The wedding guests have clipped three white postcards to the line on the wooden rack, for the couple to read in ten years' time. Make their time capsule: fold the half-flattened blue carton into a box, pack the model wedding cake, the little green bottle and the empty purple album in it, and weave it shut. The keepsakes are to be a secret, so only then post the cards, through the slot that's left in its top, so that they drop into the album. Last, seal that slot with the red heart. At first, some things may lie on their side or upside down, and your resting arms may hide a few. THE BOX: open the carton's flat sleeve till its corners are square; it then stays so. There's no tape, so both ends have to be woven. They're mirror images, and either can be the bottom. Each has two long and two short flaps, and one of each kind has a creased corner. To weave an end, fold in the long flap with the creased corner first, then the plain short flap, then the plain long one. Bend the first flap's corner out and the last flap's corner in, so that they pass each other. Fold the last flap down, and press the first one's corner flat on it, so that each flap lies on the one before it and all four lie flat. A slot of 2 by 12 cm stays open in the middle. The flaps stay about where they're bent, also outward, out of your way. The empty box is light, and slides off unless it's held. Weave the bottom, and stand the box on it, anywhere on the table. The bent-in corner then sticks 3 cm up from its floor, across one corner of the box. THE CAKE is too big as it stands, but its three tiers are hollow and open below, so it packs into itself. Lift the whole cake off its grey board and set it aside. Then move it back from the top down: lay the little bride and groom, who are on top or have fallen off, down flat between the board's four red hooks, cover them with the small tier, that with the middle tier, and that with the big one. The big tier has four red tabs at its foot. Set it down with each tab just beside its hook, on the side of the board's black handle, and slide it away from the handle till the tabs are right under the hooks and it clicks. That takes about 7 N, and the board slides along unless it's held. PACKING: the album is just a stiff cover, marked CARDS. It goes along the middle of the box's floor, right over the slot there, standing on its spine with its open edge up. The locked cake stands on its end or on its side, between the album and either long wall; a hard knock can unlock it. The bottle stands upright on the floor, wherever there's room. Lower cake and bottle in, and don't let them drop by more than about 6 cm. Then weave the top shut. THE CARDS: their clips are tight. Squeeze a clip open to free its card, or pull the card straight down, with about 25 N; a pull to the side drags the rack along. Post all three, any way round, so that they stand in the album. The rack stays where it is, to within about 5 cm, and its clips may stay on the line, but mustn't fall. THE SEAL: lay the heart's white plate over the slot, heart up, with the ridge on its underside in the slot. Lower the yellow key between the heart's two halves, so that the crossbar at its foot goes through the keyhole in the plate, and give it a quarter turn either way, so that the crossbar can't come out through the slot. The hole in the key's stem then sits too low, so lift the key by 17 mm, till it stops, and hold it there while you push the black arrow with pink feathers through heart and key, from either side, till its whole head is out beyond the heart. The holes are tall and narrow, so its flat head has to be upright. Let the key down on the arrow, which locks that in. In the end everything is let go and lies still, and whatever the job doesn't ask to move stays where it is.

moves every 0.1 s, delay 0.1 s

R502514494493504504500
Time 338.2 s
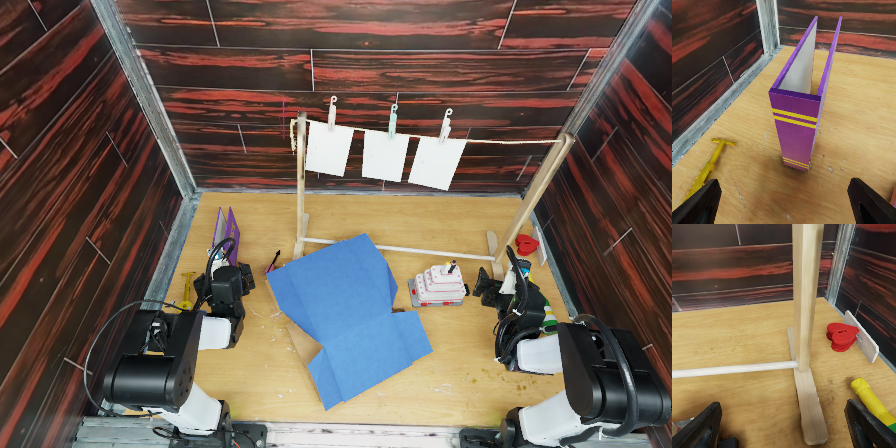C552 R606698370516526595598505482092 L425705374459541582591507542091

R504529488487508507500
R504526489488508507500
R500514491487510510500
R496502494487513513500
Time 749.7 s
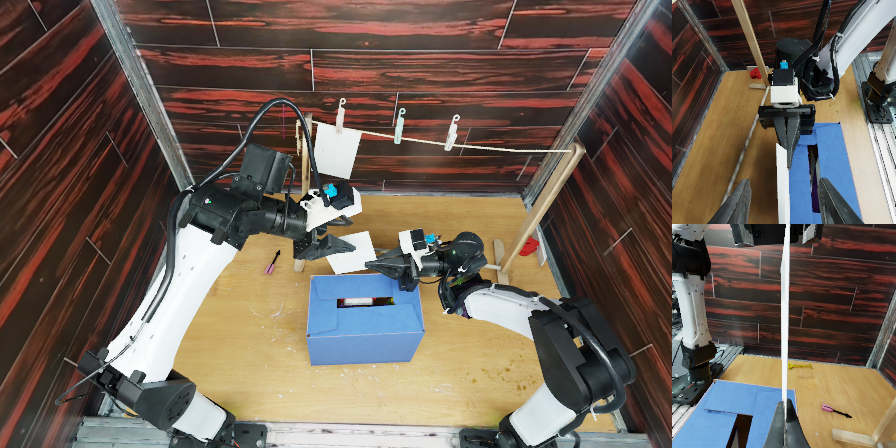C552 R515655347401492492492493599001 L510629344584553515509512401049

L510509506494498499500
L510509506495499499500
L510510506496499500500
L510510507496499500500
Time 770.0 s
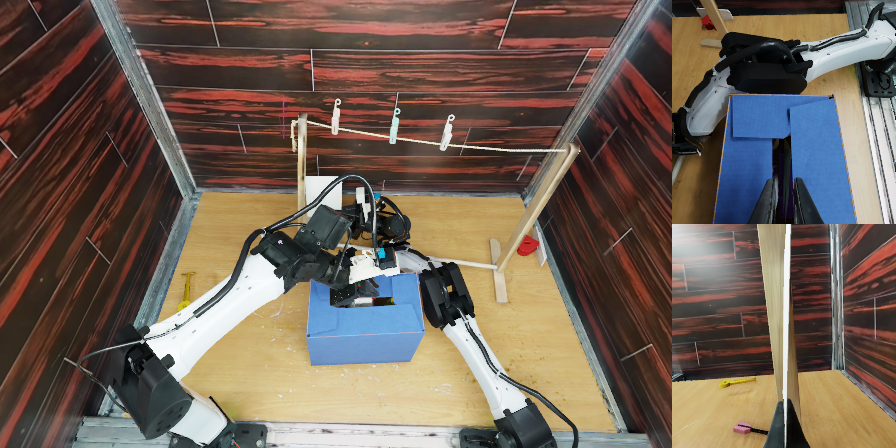C552 R494684407405467501498508600001 L522663335571570506504504400015

R505482497511502507500
R505484498508502506500
R504487499505502505500
R505467500503502505500
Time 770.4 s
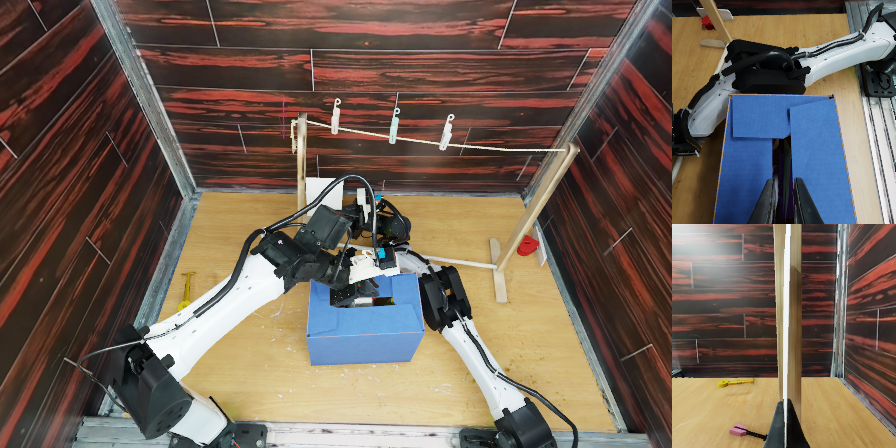C552 R494683407406465499498501600001 L522663335571570506504504400015

R505446500503502505500
R507426498503502504500
R508424498505502505500
R508421497509503507500
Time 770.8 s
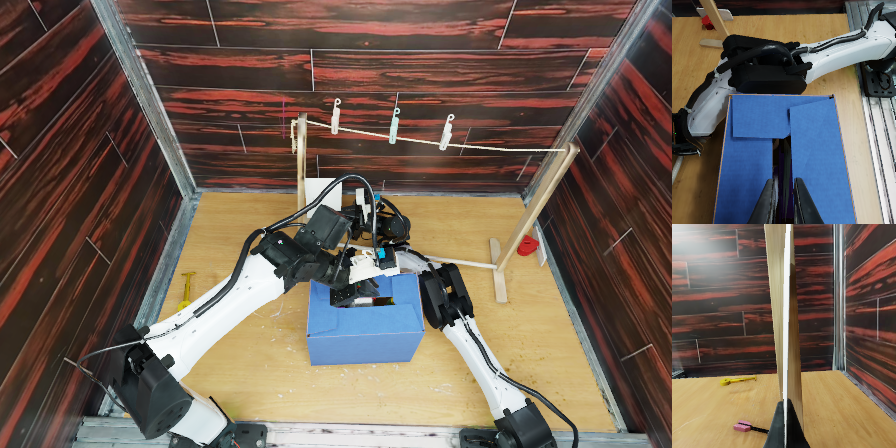C552 R494683407405469501498509600001 L522663335571570506504504400015

R508426497511503508500
R511417496509503508500
R510424497508503507500
R510424497509503507500
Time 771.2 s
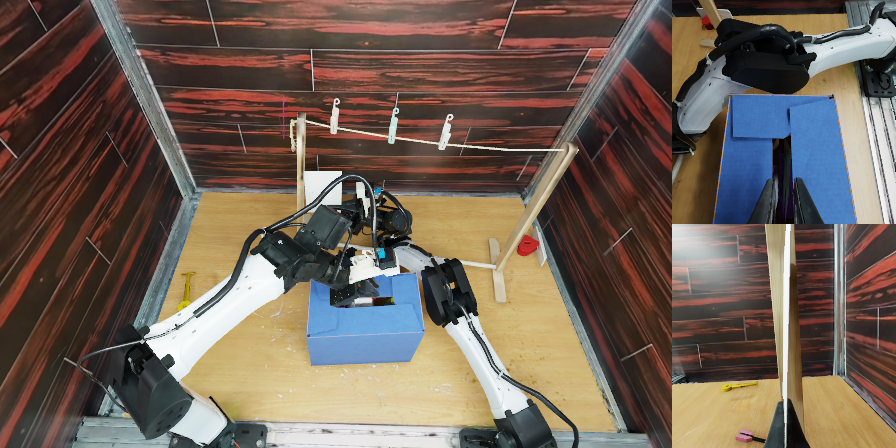C552 R494677407405468500498508600001 L522663335571570506504504400015

R510427497510503508500
R510436497509503508500
R510441497509503507500
R510442497509503507500
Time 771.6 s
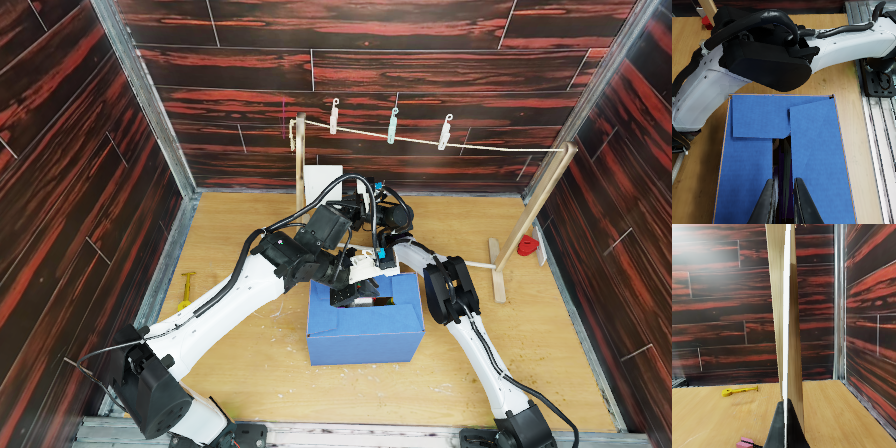C552 R494673407405468500498506600001 L522663335571570506504504400015

R510444498509503507500
R508452497507502507500
R506466498505502505500
R503482499503501503500
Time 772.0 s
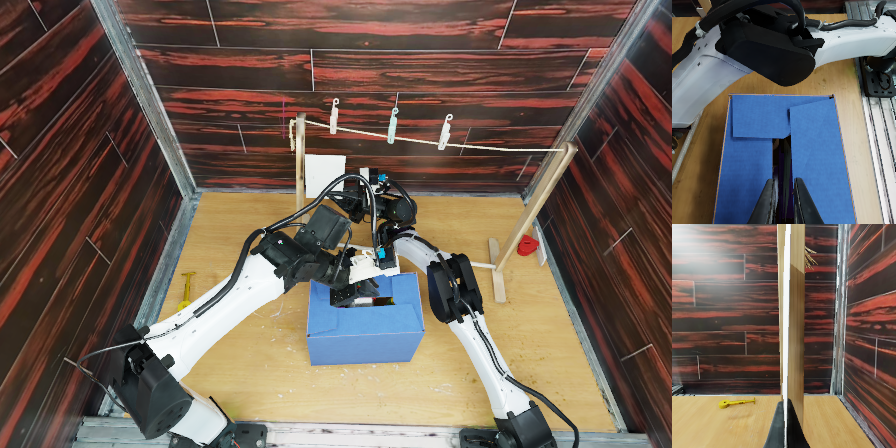C552 R495661405407463499499499600001 L522663335571570506504504400015

R502494500
hold
R501502501
R500503501
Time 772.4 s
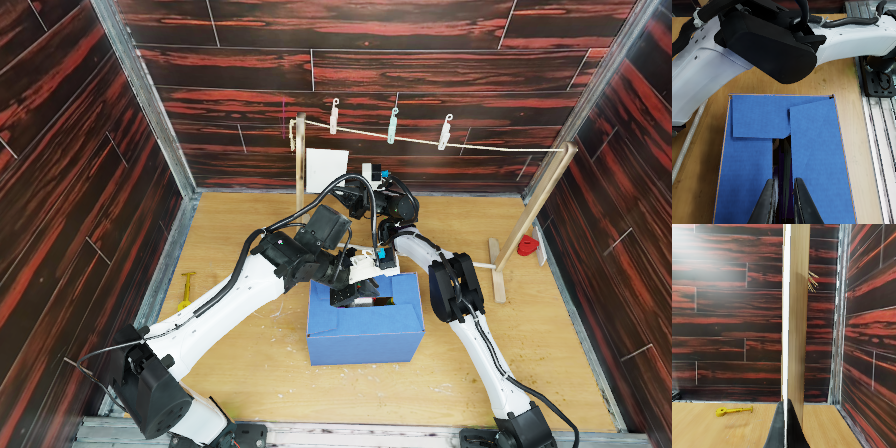C552 R495658405407462499499498600001 L522663335571570506504504400015

R500503501
R500502501
R500502501
R500503501
R499504501
R499505501
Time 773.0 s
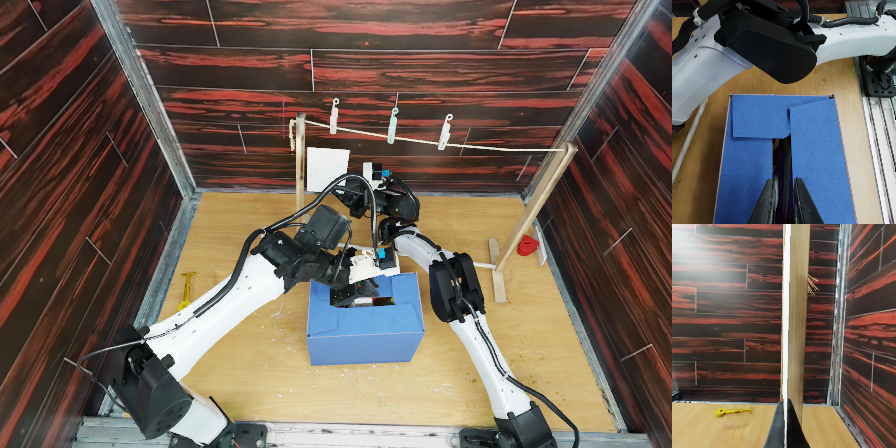C552 R496658405408462499500497600001 L522663335571570506504504400015

R499505501
R499505501
R499505501
R499505501
R499505501
R501504498500501498500 L493490495494500497519
R504503495502503496500 L487480490489501494519
R508503491500505492500 L480468492488500491526
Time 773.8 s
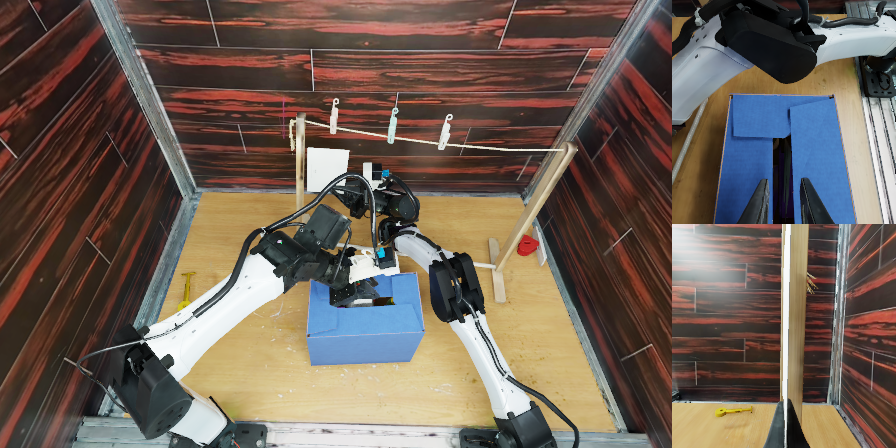C552 R496662406407464501500502600001 L521661336572569505505502400034

R512489486502506491500 L477461492488499489516
R515476482504506491500 L476457491489499488508
R511472485507504494500 L483466487491500491500
R512482482504504492500 L483464486491500490500
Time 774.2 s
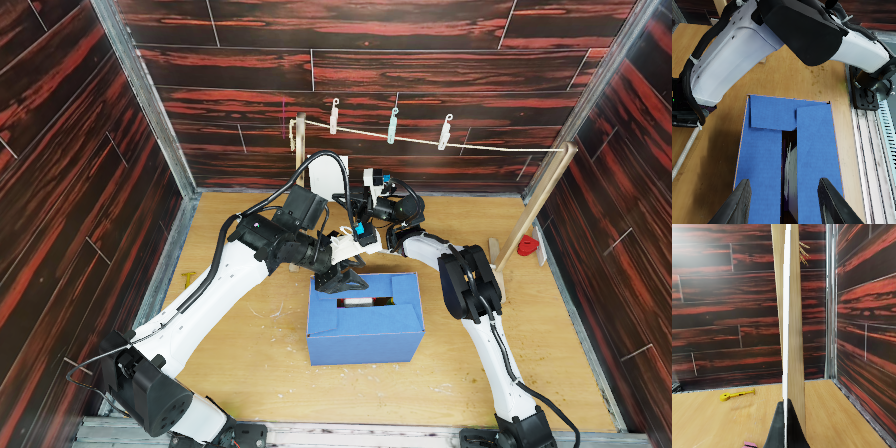C552 R499660403404473508507505600001 L514651339578563504509494401049

R514496479499504489500 L481462486490500489500
R518505475494505486500 L476456490490499488500
R514496481499504490500 L481465489492499490500
R516490477500505490500 L484466487491500490500
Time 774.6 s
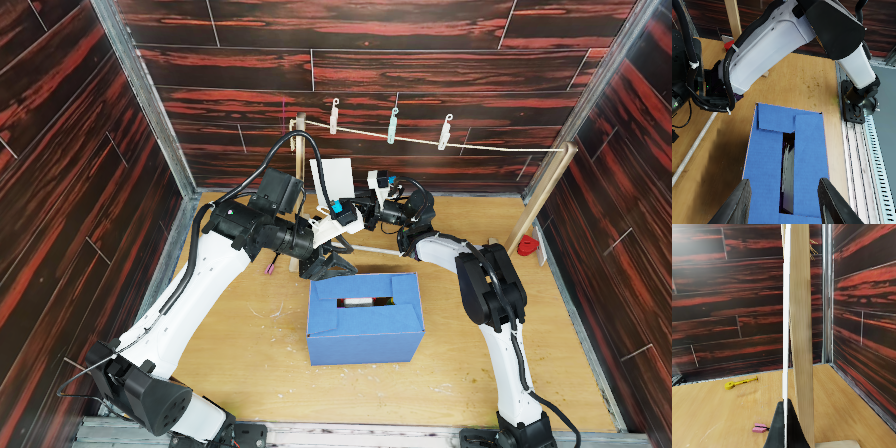C552 R503662397402485514512512599001 L508640341583555505513489401049

R519493472499506489500 L483468486489501490500
R523499465495507486500 L479460489488499488500
R518494475499505490500 L484470491490500491500
R519494474499506490500 L491479496491500492500
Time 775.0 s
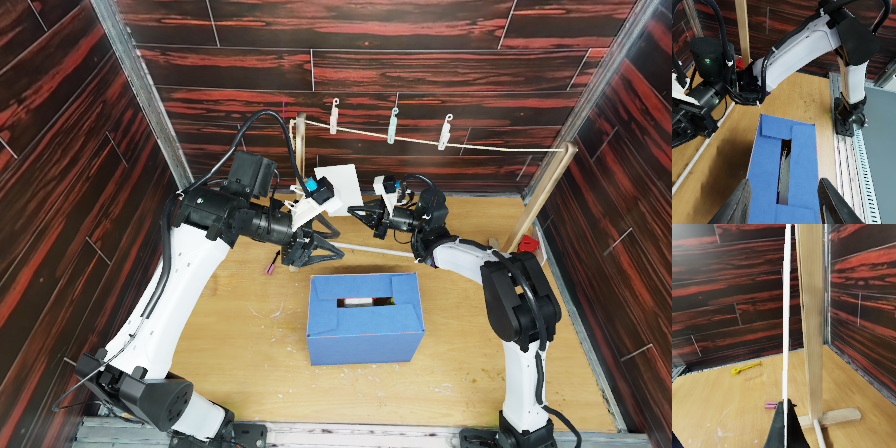C552 R509659388402497520519515597001 L502628341588547506515485402049

R520501470497506488500 L495484502493499493500
R525508461493507486500 L494480510496496493500
R519501470497505489500 L495483507497496494500
R519499469498505489500 L499488501498499495500
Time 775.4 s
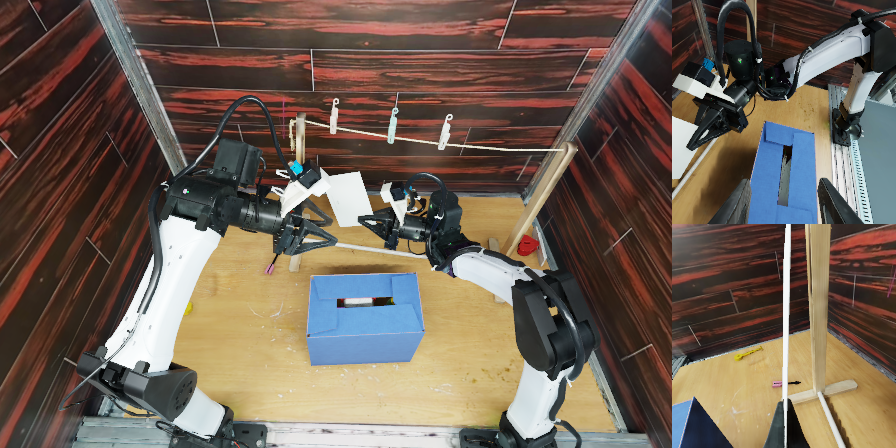C552 R515659379404509526527518594001 L500623345589544509518482403049

R520503467497505488500 L502494496497501497500
R524508459494506485500 L502496495497502497500
R520504464496504488500 L502497495497502497500
R520501463497503488500 L502498495497502498500
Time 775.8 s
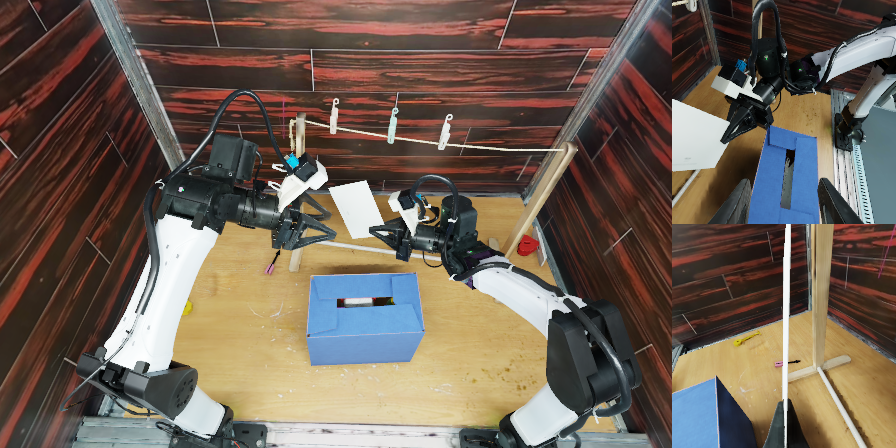C552 R521657370408521533536519591001 L501622345590543509518482403049

R520505461496502486500 L502499496497502498500
R521508455495502485500 L501500497
R518506461496501487500 L501500497
R515505459499497489500 L500501498
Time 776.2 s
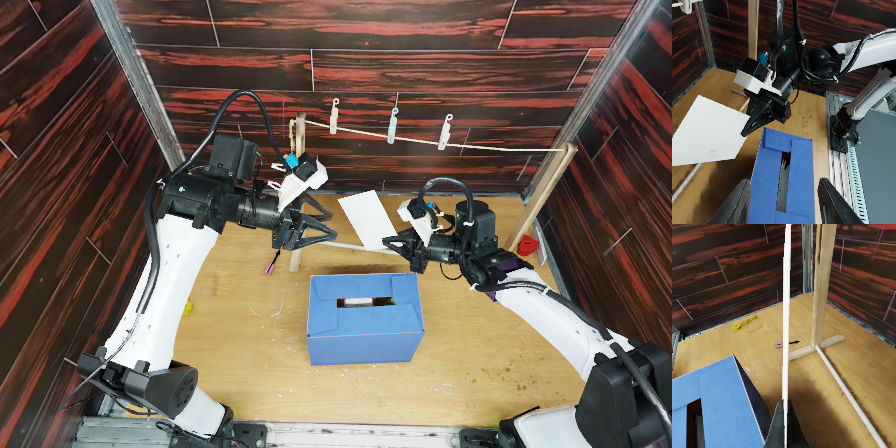C552 R527655360413533536543517589001 L501621344591541507517480404049

R512506456500494490500
R511504450502491491500
R509502456503491493500
R500492459508487498500
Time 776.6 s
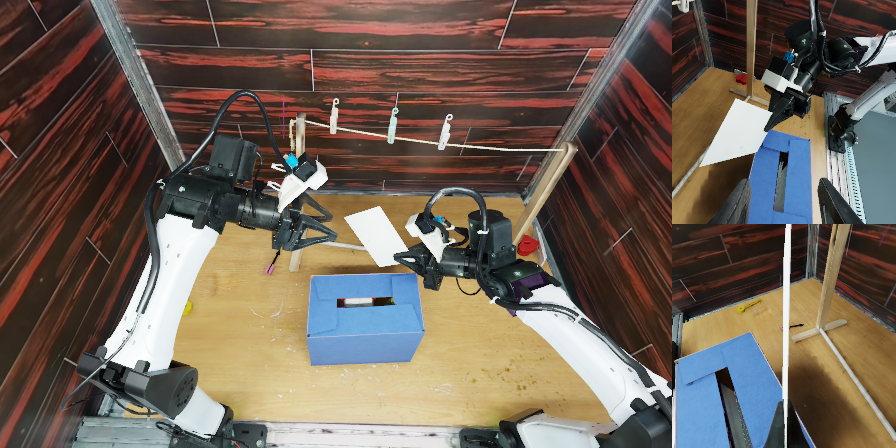C552 R531654348415540534541512590001 L501621344591541506516479404049

R493486461512483502500
R491490468510484503500
R485492478512481507500
R480495487513478509500
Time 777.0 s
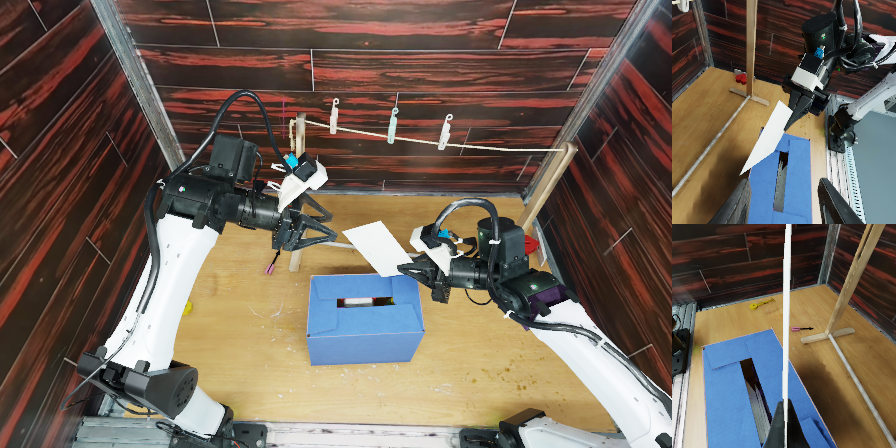C552 R530650341412537529532504595001 L501621344591541506516479404049

R473500495515474512500
R470501502516472514500
R470499506516471516500
R472494505516472517500
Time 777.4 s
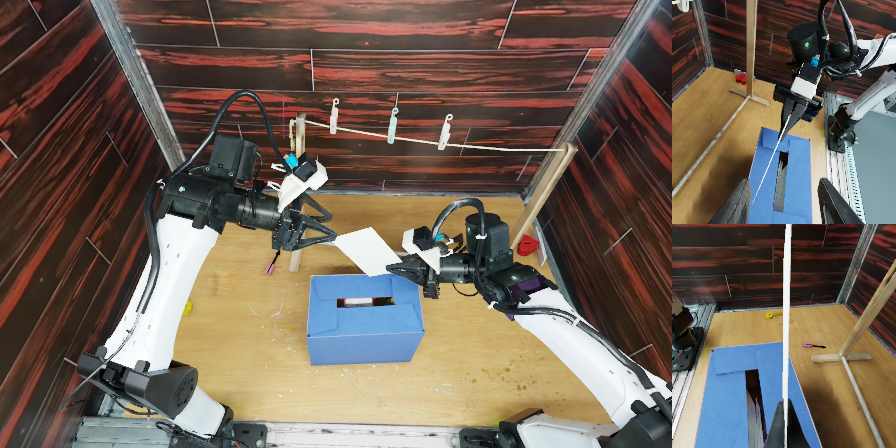C552 R523654344405528512512498599001 L501621344591541506516479404049

R479487501515477516500
R482479500514480515500
R485476499513483513500
R486479500511485511500
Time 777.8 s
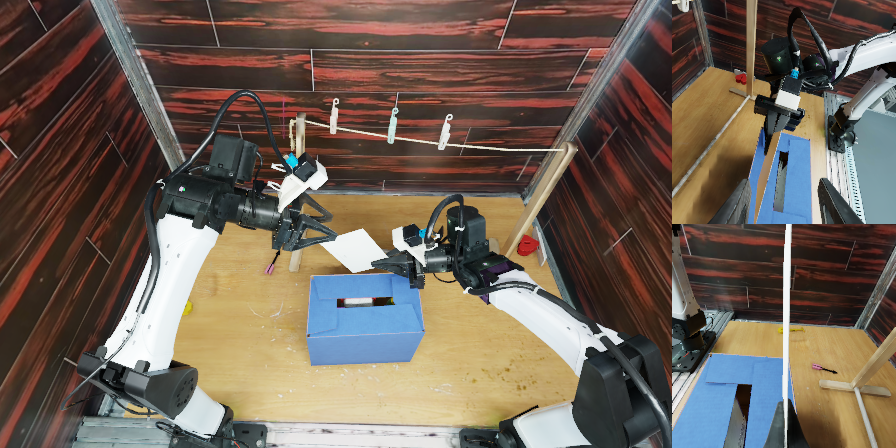C552 R517653348401517499497492600001 L501621344591541506516479404049

R488486498508487509500
R490490495506489508500
R491492495504490506500
R491493496503491505500
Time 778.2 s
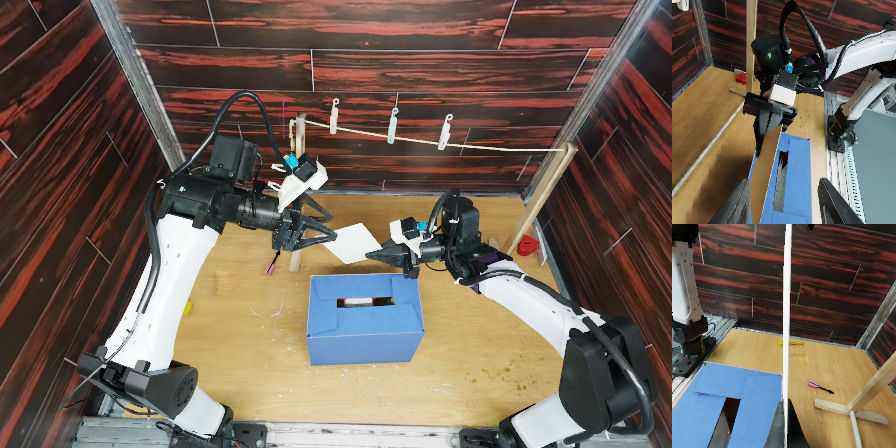C552 R515652350401512493492487599001 L501622344591541506516478404049

R490495497502492504500
R492496495502493503500
R494497494502494503500
R495496493502494503500
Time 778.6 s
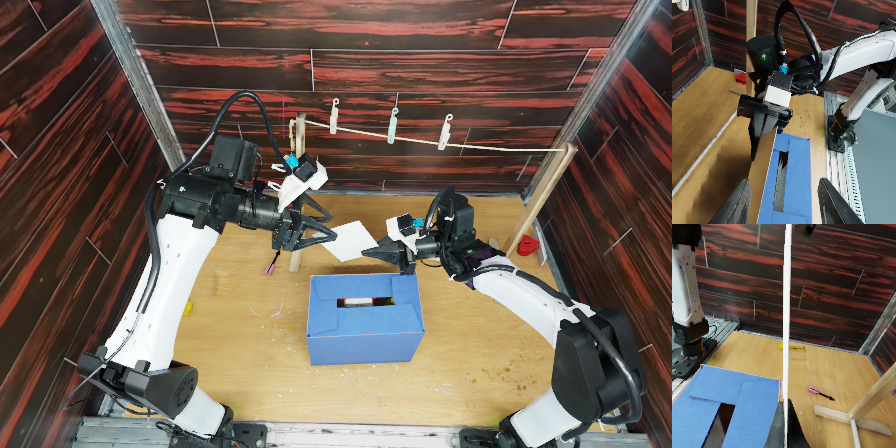C552 R513651351401511491490486599001 L501622344591541506516478404049

R496496493502494503500
R496497493502494502500
R497497493502495502500
R497497492502495502500
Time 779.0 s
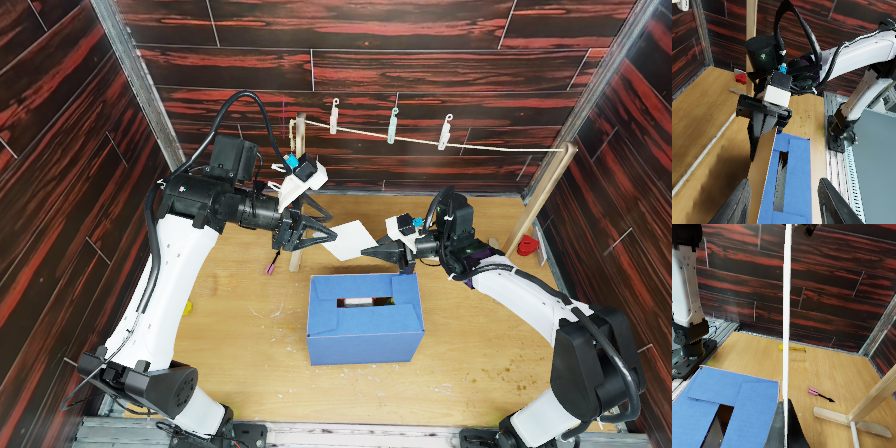C552 R513651351401510490489486598001 L501622344591541506516478404049

R497499493501496502500
R498500495501497501500
R500501498
R500503500
